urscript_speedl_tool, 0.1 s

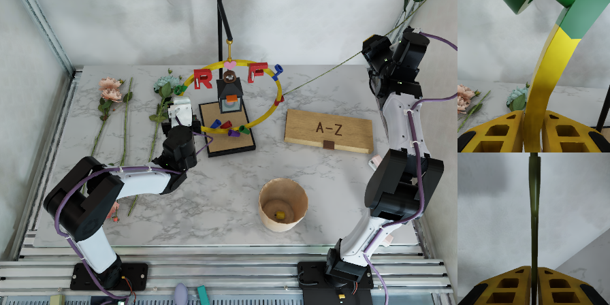R 395 630 713, -6 25 97, 66 74 -15, 4. L -134 737 581, -17 1 99, 99 4 17, 11. Camera 950, 1 87 50, 100 -1 0

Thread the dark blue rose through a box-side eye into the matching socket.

speedl(in_tool([-0.006, 0.005, 0.000, -0.02, -0.02, 0.00]), a=5) # right
rq_move(255) # right
speedl(in_tool([0.002, 0.005, -0.001, 0.00, 0.00, 0.00]), a=5) # left
rq_move(255) # left
